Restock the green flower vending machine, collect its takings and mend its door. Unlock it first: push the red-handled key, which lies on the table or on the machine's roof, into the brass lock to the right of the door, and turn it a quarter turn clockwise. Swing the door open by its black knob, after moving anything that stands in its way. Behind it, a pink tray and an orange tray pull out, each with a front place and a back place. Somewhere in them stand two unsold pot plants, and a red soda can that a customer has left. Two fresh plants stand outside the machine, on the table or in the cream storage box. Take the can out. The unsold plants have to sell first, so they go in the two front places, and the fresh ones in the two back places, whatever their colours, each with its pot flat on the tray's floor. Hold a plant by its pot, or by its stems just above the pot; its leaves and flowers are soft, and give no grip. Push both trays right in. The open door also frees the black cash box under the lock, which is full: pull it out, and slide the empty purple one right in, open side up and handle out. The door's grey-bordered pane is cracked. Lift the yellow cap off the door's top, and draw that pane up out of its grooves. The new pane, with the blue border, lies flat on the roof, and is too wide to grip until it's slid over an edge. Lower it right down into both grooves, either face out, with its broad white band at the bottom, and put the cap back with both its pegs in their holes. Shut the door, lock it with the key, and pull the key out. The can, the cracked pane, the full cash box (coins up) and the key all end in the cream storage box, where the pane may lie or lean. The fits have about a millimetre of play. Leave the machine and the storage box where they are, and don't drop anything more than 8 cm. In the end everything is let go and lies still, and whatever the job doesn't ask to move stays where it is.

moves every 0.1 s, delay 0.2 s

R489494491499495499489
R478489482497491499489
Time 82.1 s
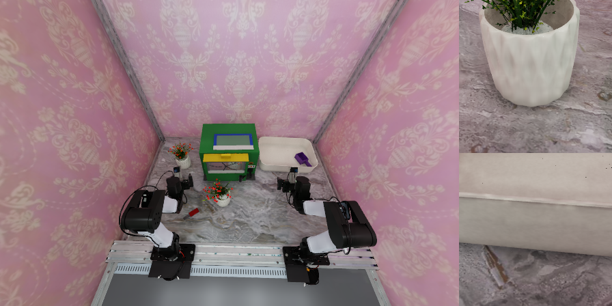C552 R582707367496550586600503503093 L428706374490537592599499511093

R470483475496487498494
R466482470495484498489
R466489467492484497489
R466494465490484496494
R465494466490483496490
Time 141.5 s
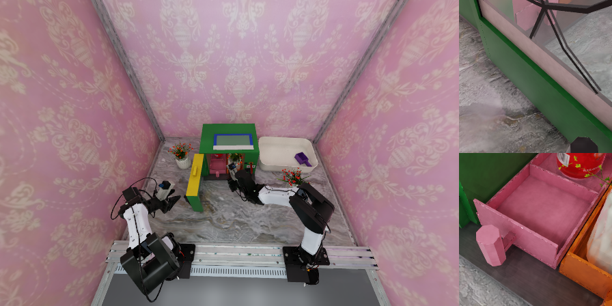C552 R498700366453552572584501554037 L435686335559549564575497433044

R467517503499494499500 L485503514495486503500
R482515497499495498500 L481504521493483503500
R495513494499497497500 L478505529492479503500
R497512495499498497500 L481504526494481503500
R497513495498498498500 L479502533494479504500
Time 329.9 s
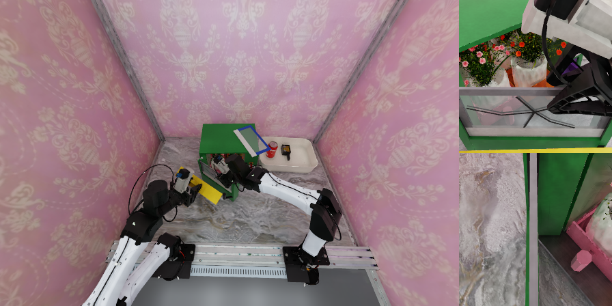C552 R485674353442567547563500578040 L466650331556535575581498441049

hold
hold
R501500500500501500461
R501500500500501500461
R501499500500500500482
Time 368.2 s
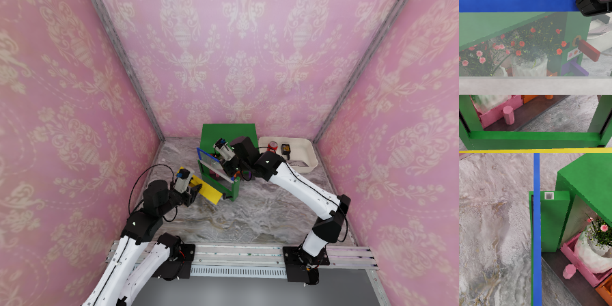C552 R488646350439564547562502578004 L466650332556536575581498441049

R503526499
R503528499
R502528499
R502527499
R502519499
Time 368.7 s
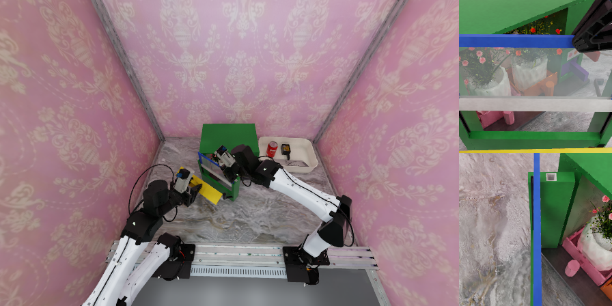C552 R489656350438563548562502578004 L466650332556536575581498441049

R502515500
R502513500
R502511500
R502510500
R502508500
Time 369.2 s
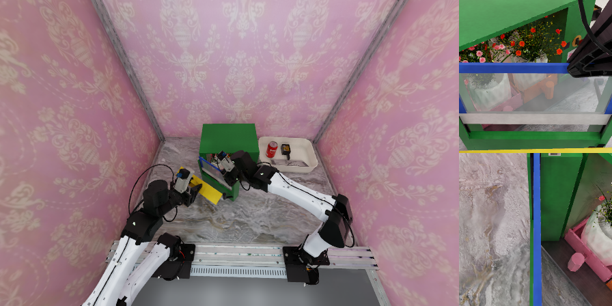C552 R489664350439563547562502578004 L466650332556536575581498441049

R502508500
R501509500
R501509501
R501510501
R501507501
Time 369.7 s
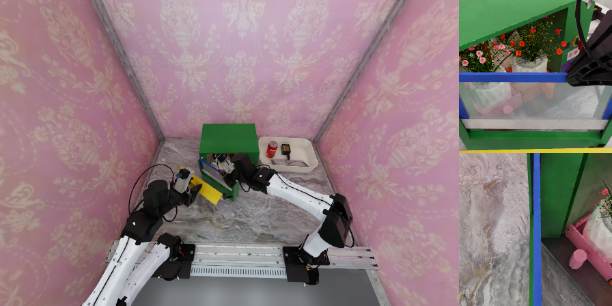C552 R489667350439563547562502578004 L466650332556536575581498441049

R501505501
R501503501
R501503501
R501502501
hold
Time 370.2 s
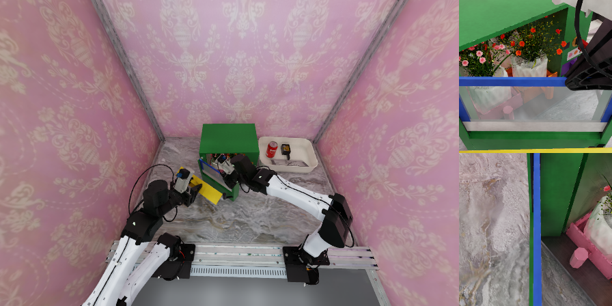C552 R489669350439563547562502578004 L466650332556536575581498441049

hold
hold
hold
hold
R500500501500501500525
R500500500500501500525
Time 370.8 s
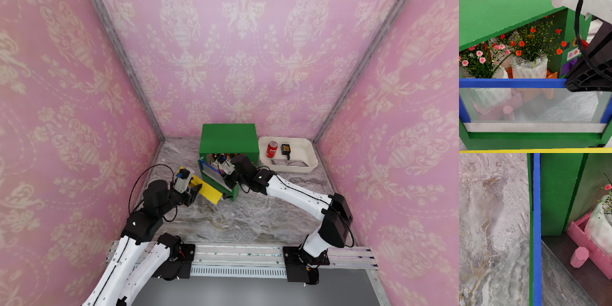C552 R489669350438563547562502578004 L466650332556536575581498441049

R501501500499501499518
R503508498498501497500
R503513497497500495500
R503513497497500495500
R503513497497500495500
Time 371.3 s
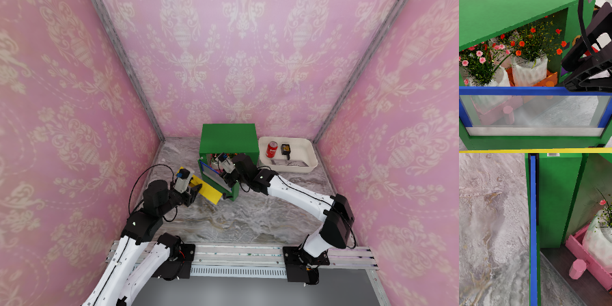C552 R488666350436559549562502578028 L466650332556536575581498441049

R502511498498500496500
R500508499498500497500
R499506500
R503493497
R507479494
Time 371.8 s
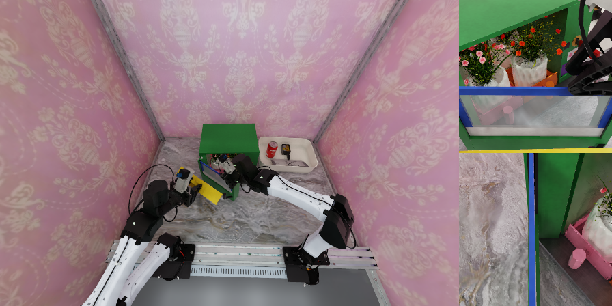C552 R489668350438562548563502578028 L466650332556536575581498441049

R514466492
R521458490501501502500
R534464492502505502500
R544472496503508503500
R549484501502510502500
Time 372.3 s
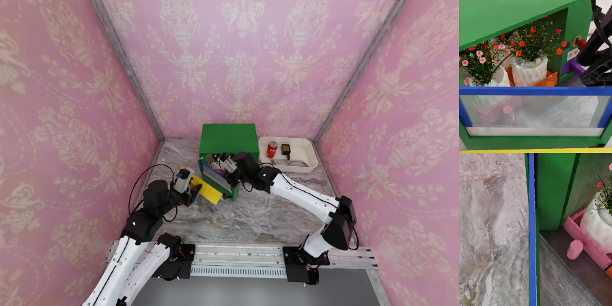C552 R493662348440565547563502577028 L466650332556536575581498441049

R551497503501511500500
R549503504500512500500
R548504503500512500500
R534501501500508501500
R534498502501508501500
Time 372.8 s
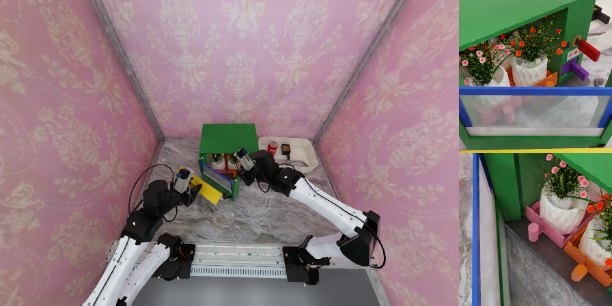C552 R511657348446562557573501568028 L466650332556536575581498441049

R537499502502509501500
R545502503501511501500
R534500501501508501500
R533498501502508501500
R535502501501508501500
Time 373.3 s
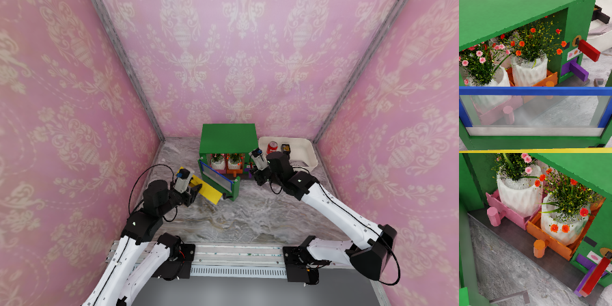C552 R526657350454562564581501558028 L466650332556536575581498441049

R545505502501511500500
R533502501501508500500
R529508499502506498506 L506499509496500503490
R530517500502505495506 L512499518493501505490
R537525501502507492500 L517497525491501507490
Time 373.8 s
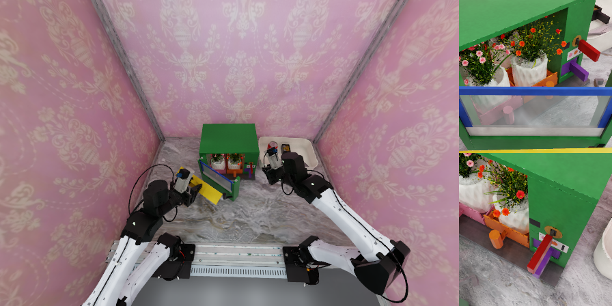C552 R540657352462560570588500547028 L466650332556536575581498441049

R532529503504506488509 L518497529490501508490
R521531503506504485509 L517496528490500508490
R514531503506502485505 L515494524491500507490
R512532504506502483509 L515495523491500507490
R509533505507501482509 L516498523489501508490
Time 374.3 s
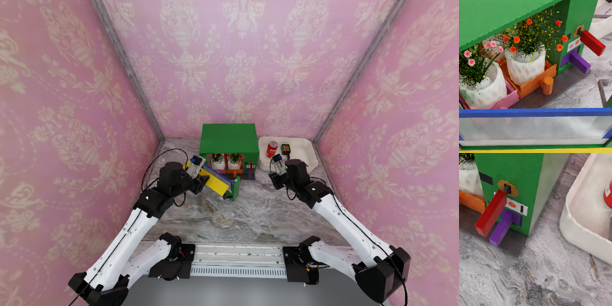C552 R551668351475566571591491540041 L473651342554549568579497439049

R507531505507500483505 L514496521490501507490
R506520505506500489500 L514501521491501507490
R504506506506500494500 L512507516491501507490
R501496506506500498500 L511508512493501506490
R499496504504500499500 L509509509495501504490
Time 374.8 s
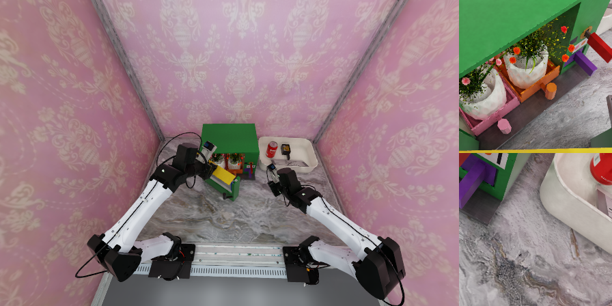C552 R555683351491569572587471539049 L482650355549563560579497439049

R499499502 L507509506497501503490
L506508506498501502490
L505504505
L505503505
L506501506
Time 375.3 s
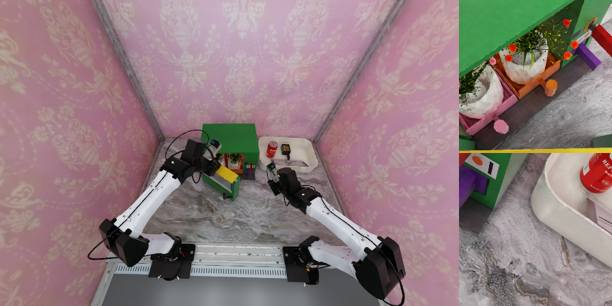C552 R556682352492566575587468537049 L485654359546569556579497439049

L506501507
L507503508
L507504507
L505503505
L504501503
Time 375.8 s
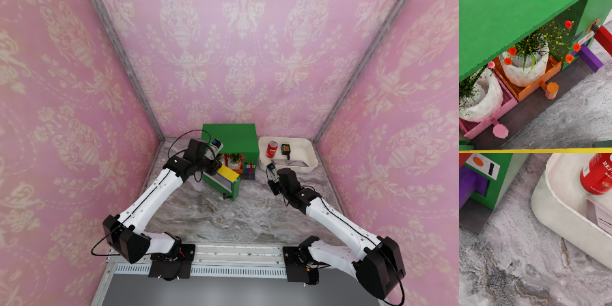C552 R555682352492566575587468537049 L486656360546569556579497439049

L503501502
L502501501
L502502501
L502502501
L502502501
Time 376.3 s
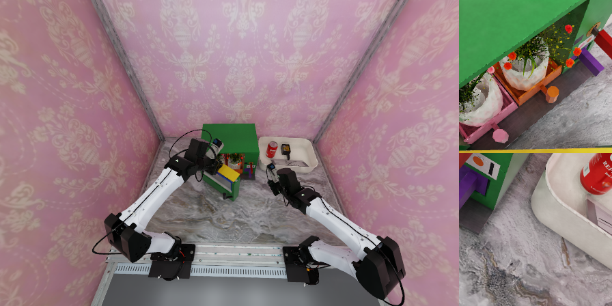C552 R555682352492566575587468538049 L487656361547568556579497439049

L502501500
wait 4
L499502500
L499505501501499500490
L499508500
L499510499
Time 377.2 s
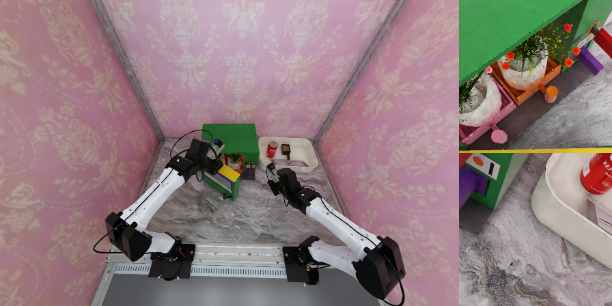C552 R555682352492566575587468538049 L488657361547569556579497438049

L499508498
L499504498
L499502498
L499503497
L498503497
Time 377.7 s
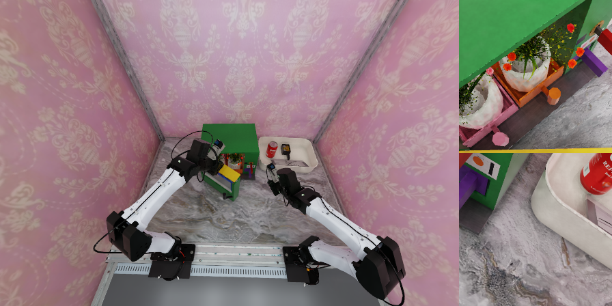C552 R555682352492566575587468538049 L488658362546568557579498439049

L498503497
L499500497
L499498498
L499497498
L499498499
